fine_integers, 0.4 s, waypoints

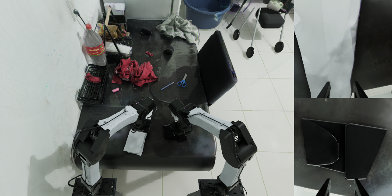R 271 -118 54, -1 6 -100, 22 -97 -6, 36. L 280 82 69, 2 -6 -100, -22 -97 6, 37. Camera -88 39 976, 54 2 -84, 1 -100 -1
27123,-11795,5375,-30592,-3391,99,3621,28024,8230,6862,30635,-3359,392,3700

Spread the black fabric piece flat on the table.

26741,-11872,5186,-30658,-3387,361,3560,27392,8005,5932,30557,-3468,-203,3652
